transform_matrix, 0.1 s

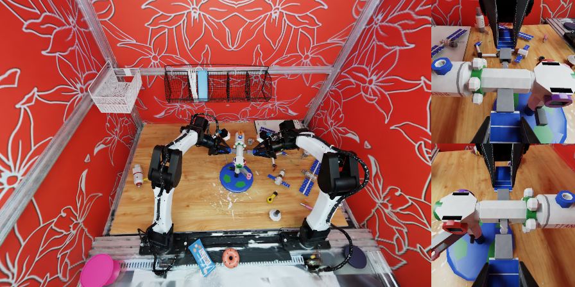R 376 -130 161, 9 85 -52, 99 -12 -1, 31. L 393 17 160, -10 -89 -44, -99 11 1, 31. Camera -148 96 863, 64 -2 -77, -3 -100 1
right matrix: 0.071 0.993 0.093 0.376 0.519 -0.116 0.847 -0.130 0.852 -0.012 -0.524 0.161; gripper: 0.031
left matrix: -0.041 -0.994 -0.100 0.393 -0.443 0.108 -0.890 0.017 0.896 0.008 -0.445 0.160; gripper: 0.031

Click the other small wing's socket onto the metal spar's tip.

right matrix: 0.071 0.993 0.091 0.378 0.527 -0.115 0.842 -0.125 0.847 -0.012 -0.532 0.161; gripper: 0.000
left gripper: 0.000
